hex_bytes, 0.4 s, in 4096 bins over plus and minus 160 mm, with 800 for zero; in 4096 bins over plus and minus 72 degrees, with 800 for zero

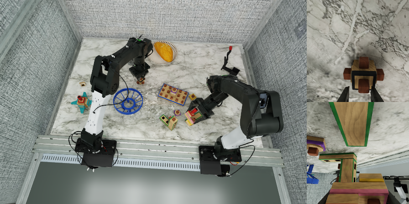R 196 776 320, -61 72 -32, 49 3 -87, 63. L -75 813 580, -2 100 -4, 77 4 63, 27. Camera 865, 0 89 46, 100 0 0

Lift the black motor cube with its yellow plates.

800800800800800800C558087F887D7FC800802B9E
